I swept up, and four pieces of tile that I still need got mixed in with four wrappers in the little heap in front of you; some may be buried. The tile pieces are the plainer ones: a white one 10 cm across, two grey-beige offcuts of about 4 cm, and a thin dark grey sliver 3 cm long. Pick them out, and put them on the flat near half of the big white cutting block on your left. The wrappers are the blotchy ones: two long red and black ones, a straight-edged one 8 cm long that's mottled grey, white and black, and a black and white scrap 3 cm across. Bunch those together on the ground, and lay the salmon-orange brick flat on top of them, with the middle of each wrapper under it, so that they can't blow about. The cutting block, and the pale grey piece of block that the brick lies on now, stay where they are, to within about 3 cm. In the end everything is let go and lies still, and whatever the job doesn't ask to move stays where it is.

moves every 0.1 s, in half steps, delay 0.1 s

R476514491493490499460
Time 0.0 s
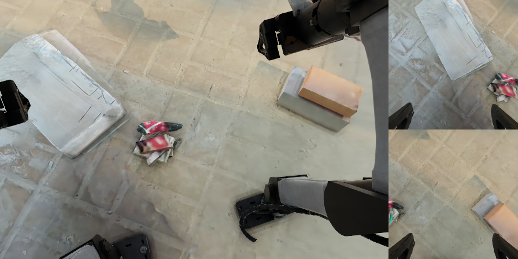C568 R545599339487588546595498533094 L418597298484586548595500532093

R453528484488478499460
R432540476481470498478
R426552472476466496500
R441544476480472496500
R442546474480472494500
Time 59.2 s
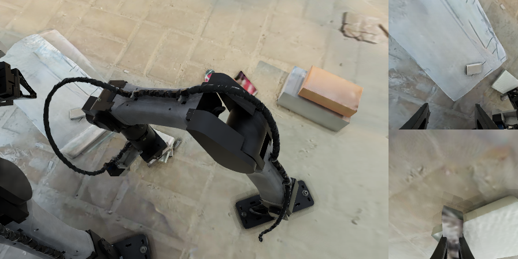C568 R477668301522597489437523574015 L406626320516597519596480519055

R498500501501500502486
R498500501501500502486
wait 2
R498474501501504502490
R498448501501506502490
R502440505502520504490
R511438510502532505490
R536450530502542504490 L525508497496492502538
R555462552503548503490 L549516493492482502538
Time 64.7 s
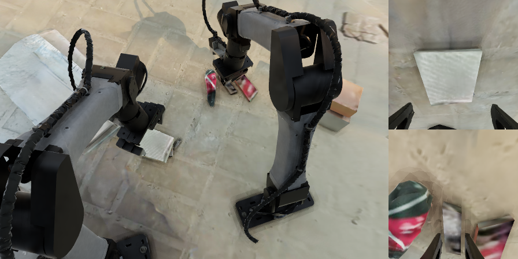C568 R530672362498600498588503548029 L474660310523597494541496591093

R512472512505502496500 L498508492495500502500
R514472511505502496500 L497508493495500502500
R513470509505502496500 L498508492495500502500
R512466512505502496500 L498508492495500502500
R513464514506502495500 L498508492495500502500
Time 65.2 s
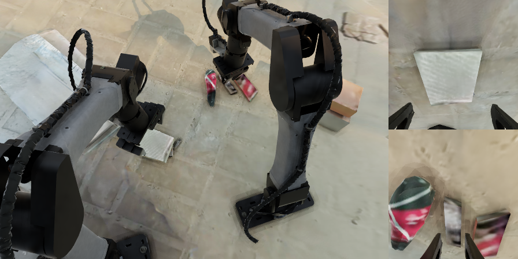C568 R530669362498600496588503548029 L474660310523597494541496591093

R514464511507502497500 L497508493495500502500
R513464509506502495500 L498508492495500502500
R513468509507502497500 L498508492495500502500
R513468514507502497500 L497506493
R513472514507502497500 L497506493
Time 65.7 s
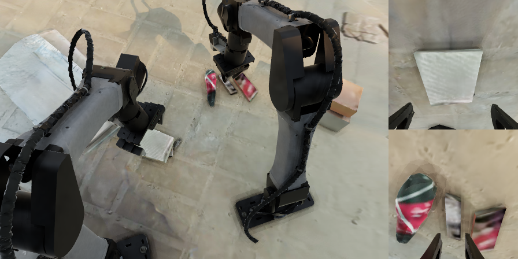C568 R530667362498600495588504548029 L474660310523597494542496591093

R511474515509502496500 L497506493
R513478514509502496500 L497506493
R512480512507502497500 L497506493
R512480512507502497500 L497506493
R512480512507502497500 L499502494
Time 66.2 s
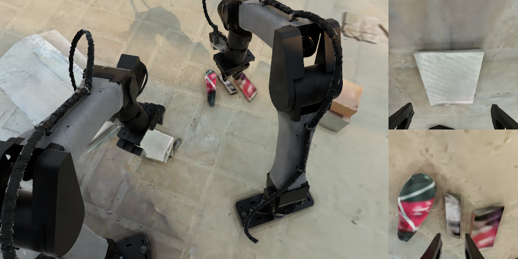C568 R530666362499600495588504548029 L474661309523597493542497591093

R513480514510502498500 L500500496
R511480515510502498500
R511480515510502498500
R510482513507502497500
R510484513507502497500
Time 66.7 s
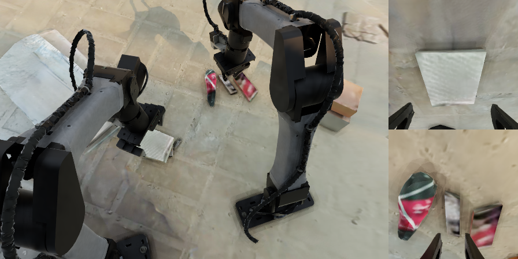C568 R530665362499600496588503548029 L474661309523597492542497591093

R510484513508502498500
R509486511508502498500
R509486511508502498500
R509486511508502498500
R509486511505502498500
R509488511505502498500
R507488510505500498500
R507488510506500499500
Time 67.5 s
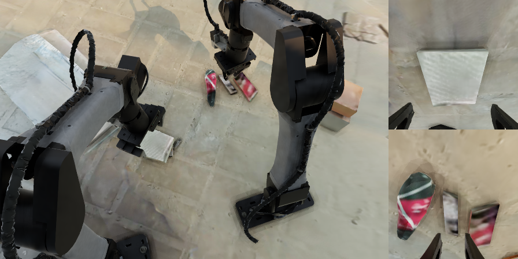C568 R530665363499600497588502548029 L474661308523597491541498591093

R506488508
R506490508
R506490508
R506492508
R506492508
R504492509
R504492509 L500506500503498501500
R503494507 L500512500
R504494509 L500514500504496500500
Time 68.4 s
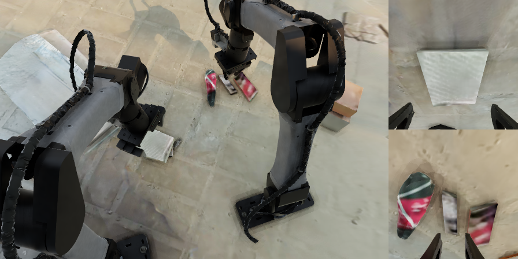C568 R531664363499600497588502548029 L474661308523597491541498591093

R504492509 L499520498
R506492508 L500522496
R503492507 L500518500505496502500
R504492509 L502518499
R504492509 L501518502
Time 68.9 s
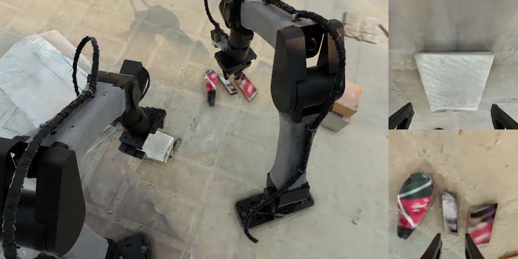C568 R531664363499600497588502548029 L475664308523597492540498592093

R503492507 L501516502
R503494507 L501518502
R504494509 L500520500
R503492507 L499522498
R504492509 L499524498
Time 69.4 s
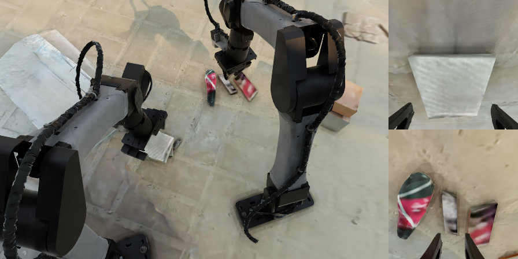C568 R531664363499600497588502548029 L475666308523597494539497592093

R504494509 L501526497
R504492509 L501524497
R503492507 L502524499
R504492509 L500524500
R506494508 L500522500
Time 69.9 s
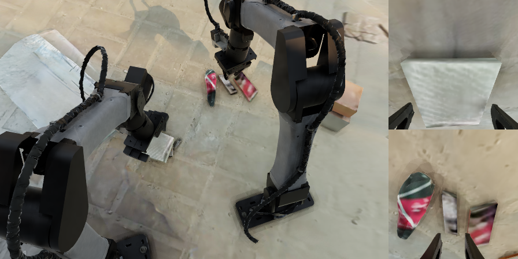C568 R531664363499600497588502548029 L476669308523597494539497592093

R504492509 L499518498
R503494507 L499512498
R503492507 L498510496
R503494507 L498510495
R504492509 L496510495
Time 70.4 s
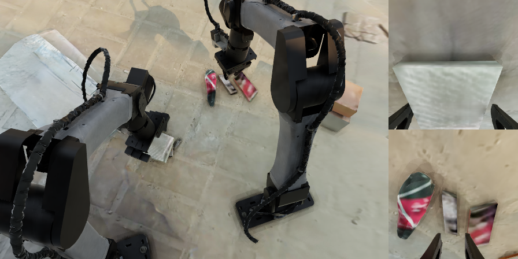C568 R531664363499600497588502548029 L476670308523597494539496592093

R504492509 L496510495
R503492507 L496508495
R503494507 L496508495
R504492509 L496508495
R503492507 L496508495
R503494507 L496508495
R504494509 L497506497
R504492509 L497504499
R503492507
R504492509
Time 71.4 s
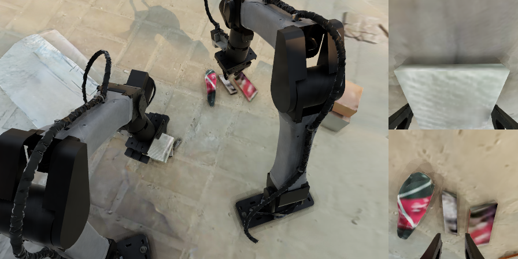C568 R531664363499600497588502548029 L476671308522597494539497592093

R503494507
R503492507
R504492509
R504492509
R503492507
R504494509
R503492507
R504494509
R503494507
R503494507
R503472507 L500498500500502500460
R504450509 L500498500500502500460
R503422507504506505500 L500498500500502500460
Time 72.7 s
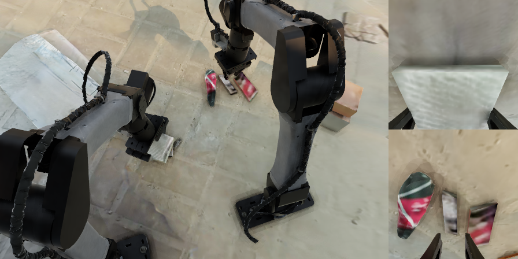C568 R531663363499600497588502548030 L476672308522597495539496592081

R503402503505512511500 L500498500500500500460
R504422494502512510500 L500498500500500500460
R499414478500514513500 L500472500500502500490
R491406465497516517500 L500446500500504500490
R484390459498518521500 L493410503502518504490
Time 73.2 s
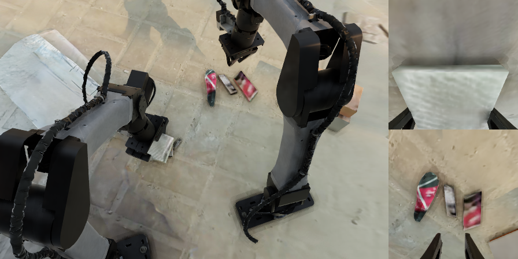C568 R531650365495600502590503543030 L476672308522597495539496592081

R482376455499520522500 L488376512504530505490
R486400460499516518500 L468376526508536503490
R489430466496512515500 L447394524506536504490
R493460470492510512500 L429418517502534505490
R495478480493508508500 L443444504498526505490
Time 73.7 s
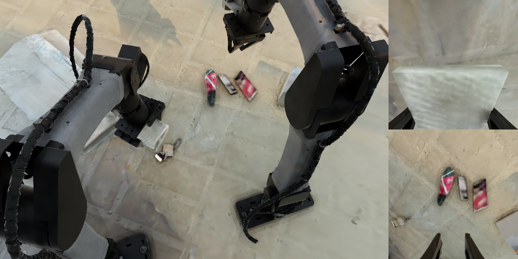C568 R528629358485599505593513535030 L471656313518598494552495585081

R496486491496504506500 L445454510497528503490
R497490497 L442462518497530503490
R497492499 L428460531499532503490
R498492501 L441464525503526503490
R499492503 L440468523503528503490
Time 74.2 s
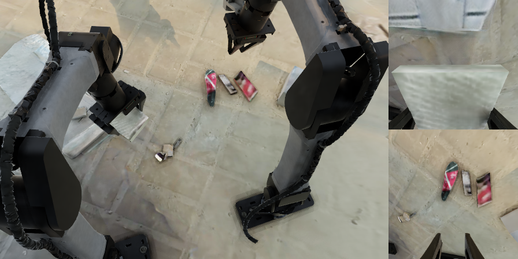C568 R528628356483599502593515533030 L458649318514599492563497577081

R499492503 L438470524502530504490
R497492503 L428468535502534504490
R497492503 L439474530503526503490
R497492503 L436478525503528503490
R497492503 L436482523502530504490
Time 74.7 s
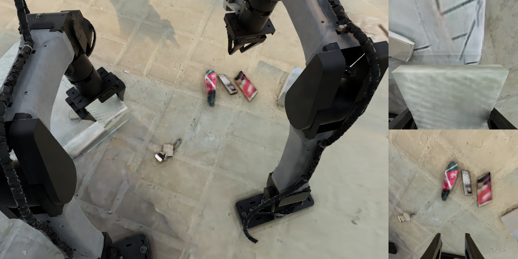C568 R528628356483599502593516532030 L446646324510599493573498568081

R497492503 L424482535503532503490
R497492503 L436484529503526503490
R499494503 L434484528504528505490
R499496503 L435484527504530505490
R501496502 L425484539508532503490
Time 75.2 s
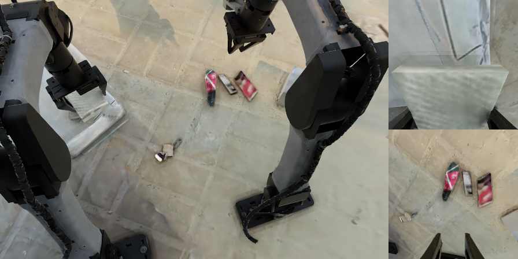C568 R528627356482598502593516532030 L433646329507599493582498557081

L436486529506526504490
L433486526509526505490
L434484528511528506490
L423484539514532507490
L421486543520528511490
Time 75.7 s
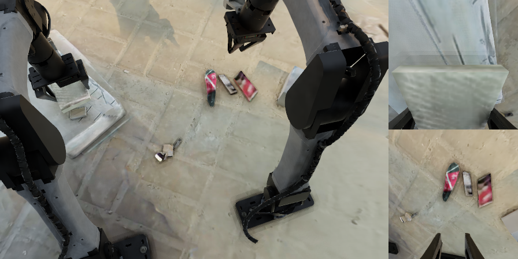C568 R528627357482598502593517532030 L421645336504600496590498544081

L425488539526524513490
L429492537520526511490
L427494547516530510490
L440508543513532509490
L458528532508532507490
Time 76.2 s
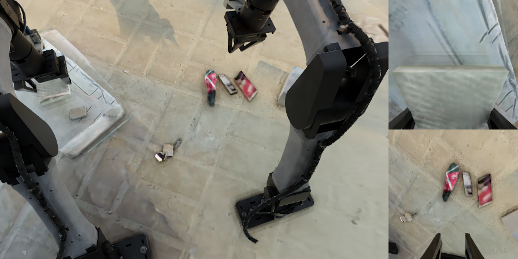C568 R528627357482598502593517532030 L407647342499600504595499531081

L483538510497524499490
L490540511491516495490
L491528513494508496490
L492506512
L494496507502504499514
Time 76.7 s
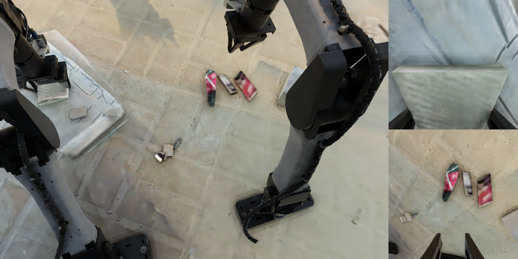C568 R528627357482598503593517532030 L404654343501600499598499521081

L493496510504504500513
L493496510504502500512
L494500507
L494500507
L494500507
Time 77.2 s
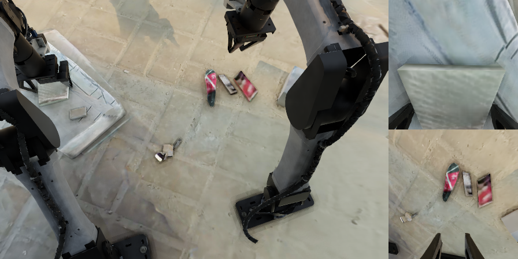C568 R528627357482598503593517532030 L404654344500600500598500520093

L494484507508502503500
L494472507513502505500
L494470507513502505500
L494458507516502506500
L493452510516502506500
L494452507516502506500
L494450507513500505500
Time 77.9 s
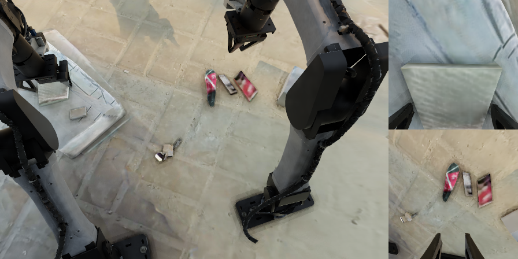C568 R528627357482598503593517532030 L404653344499600503598500520093

L495452504512500503500
L495452504511500504500
L495448504511500504500
L495444504511500504500
L495452504510500502500
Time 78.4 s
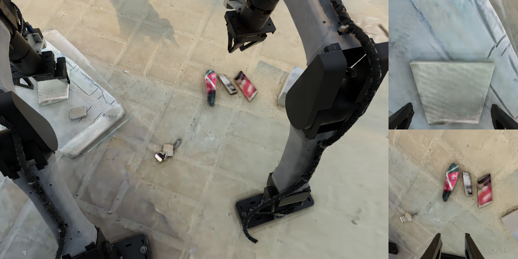C568 R528627357482598503593517532030 L403649344498600505598501520093

L496464502507500501500
L497474499
L497480499
L496480502
L496480502
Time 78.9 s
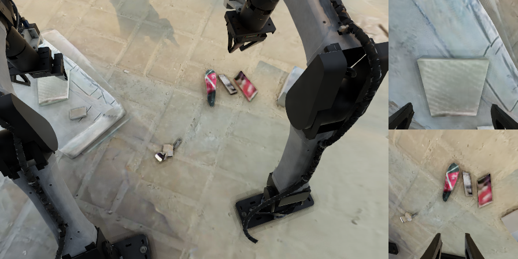C568 R528627357482598503593517532030 L403646344498600506598501520093

L496480502
L496480502505500502500
L495480502505500502500
L496480502505500502500
L495480504505500502500
L495480504505500502500
L495480504505500502500
L495484504
L496486502
L497486503
L495486504
L495486504
L495486504
L495488504
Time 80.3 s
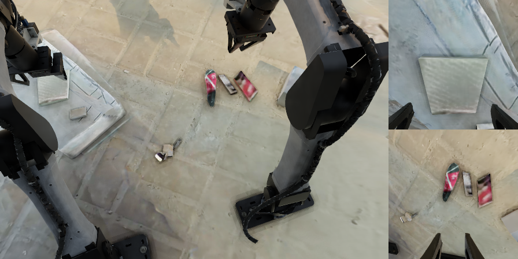C568 R528627357482598503593517532030 L403645344498600507598501520093

L495488504
L497490503
L496490502
L496492502
L496492502
L524494491503508501460
L553496480503514501460
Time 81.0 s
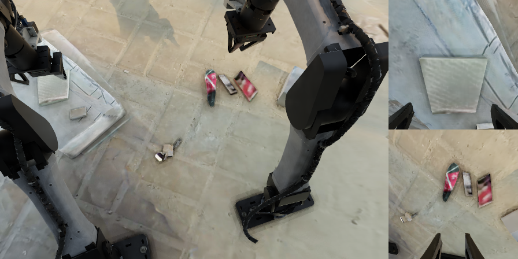C568 R528627357482598503593517532030 L403645344498600507598501520084

L552490483504514500460
L560474497512518503472
L566470501515520504481
L579482486510522502495
L564484491510518502500
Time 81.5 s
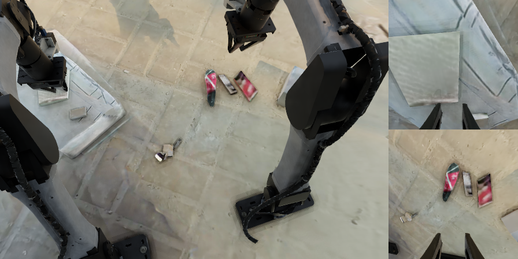C568 R528627357482598503593517532030 L414648338499600503599500511026

L565484492510518502500
L566486490510518502500
L579490481507520501500
L565486488509518500500
L568486489509518500500
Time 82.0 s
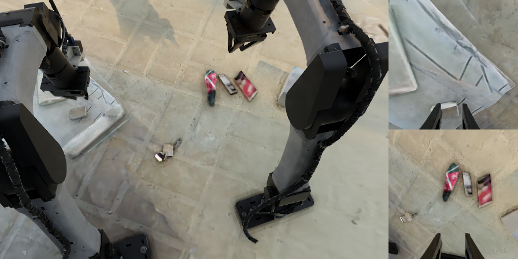C568 R528627357482598503593517532030 L427648333500600502600500501026

L569488486509518500500
L580492477506520499500
L567488483506516499500
L568488485506516499500
L569490482506514499500
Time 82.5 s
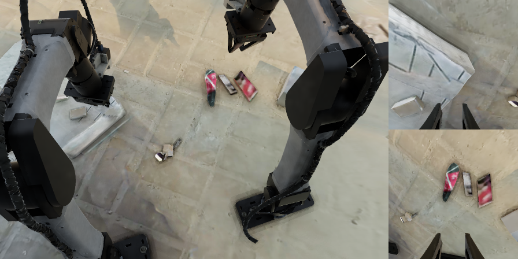C568 R528627357482598503593517532030 L441649329500600501599500487026

L580494472504516498500
L565492479505512498500
L566492481506512499500
L570494479506512499500
L582496472504516498500
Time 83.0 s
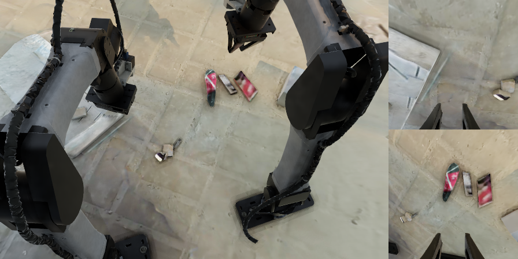C568 R528627357482598503593517532030 L455650324500600501597500475026

L567494478504512498500
L565492479505512498500
L568494476504512498500
L581496470503514497500
L568494476503512497500
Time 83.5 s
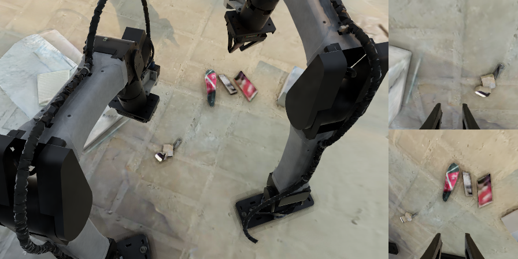C568 R528627357482598503593517532030 L469651319500600500593500464026

L565498475503510497500
L567500474504510498500
L576504470503512497500
L565502475503512497500
L545518482503512497500
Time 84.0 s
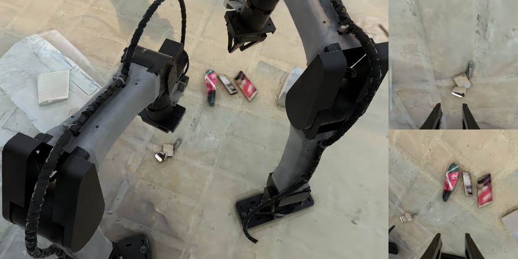C568 R528627357482598503593517532030 L484652313499600499588500453026

L526532490501510497500
L520542491499512498500
L522538495501514497500
L523536496501514497500
L516536497499510498500
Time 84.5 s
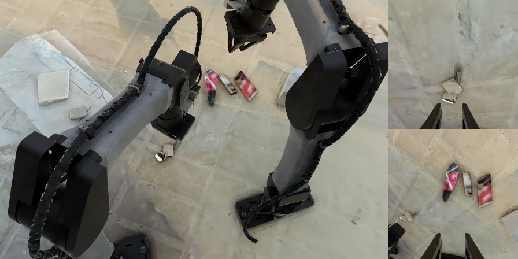C568 R528627357482598503593517532030 L487656311499600499586500449026

L513534499499508498500
L508532498
L507530497
L507530497
L507528497
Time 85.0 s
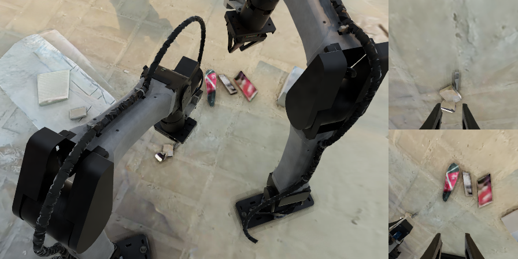C568 R528627357482598503593517532030 L488661311500600500584500446026

L507524497
L507518497
L506514495
L506512493
L506512493
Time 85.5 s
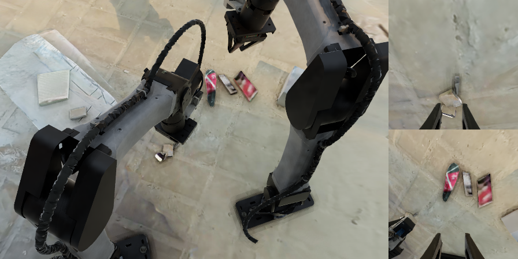C568 R528627357482598503593517532030 L489663312500600501584500446026

L506512493
L506512493
L506512493
L506512493
L506512493
L504508494
L503504497
hold
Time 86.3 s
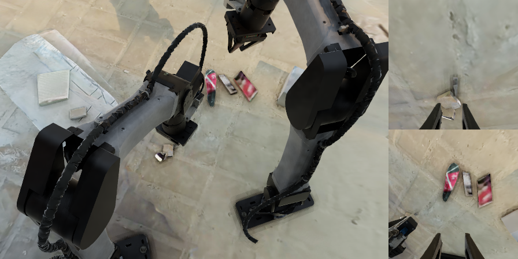C568 R528627357482598503593517532030 L489664311500600499583500445026

hold
hold
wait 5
L503504501
L504510500
L504512500
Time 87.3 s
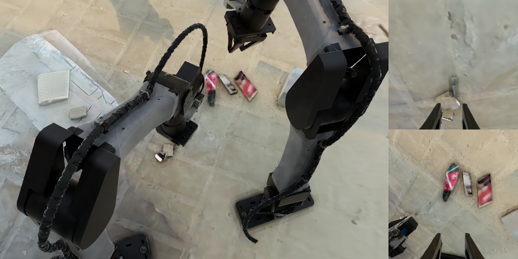C568 R528627357482598503593517532030 L489665311500600499583499444026

L503518501
L503520501
L502518504
L502518504
L502516504
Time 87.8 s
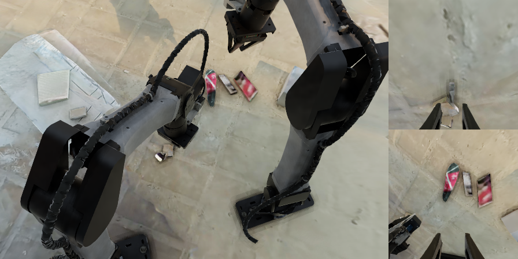C568 R528627357482598503593517532030 L490668311500600499583499444026

L501516502
L501518502
L502518504
L502518504
L502518504
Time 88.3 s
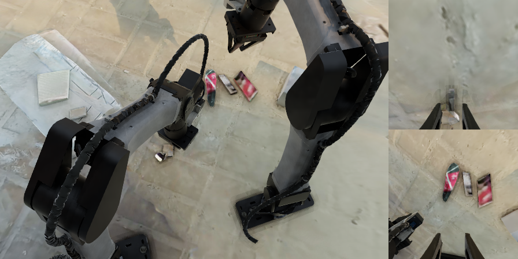C568 R528627357482598503593517532030 L490671311500600499583499444026

L502518505
L502516504
L502516504
L501516502
L501518502
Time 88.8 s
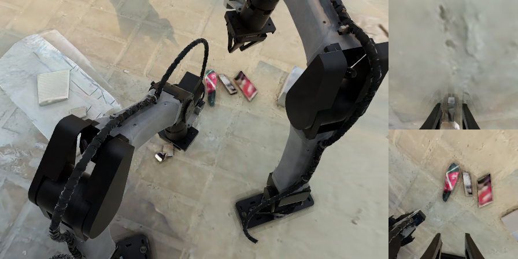C568 R528627357482598503593517532030 L490674311500600499583499444026

L501520502
L500500500
hold
L500498500
L502496504
L501496502
L501494502
L501494502
L501490502502500499493
L501488502502500499493
L501488502502500499477
L501488502502500499480
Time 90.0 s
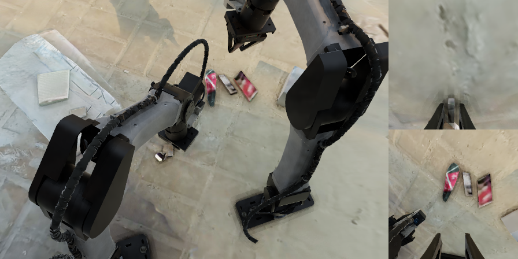C568 R528627357482598503593517532030 L490674311500600499583499444020

L501488502502500499494
L501488502
L501488502
L501488502
L501460502502498499496
L501434502
L494406507504490498496
